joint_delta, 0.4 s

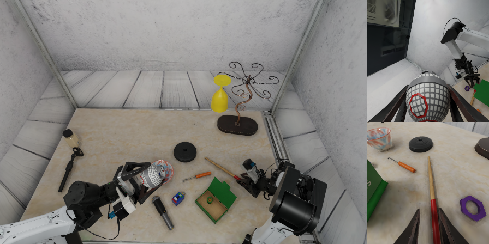R joints -31 97 38 -21 -53 -76, 292 -323 39, 50 63 -59, 77 -64 -3, 35. L joints -51 57 21 61 23 51, 146 16 352, 21 -90 38, -39 -44 -81, 64. Camera -131 -80 895, 66 2 -75, 2 -100 -1

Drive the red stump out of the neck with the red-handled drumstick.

R528538469643507575501 L500500500500500500489
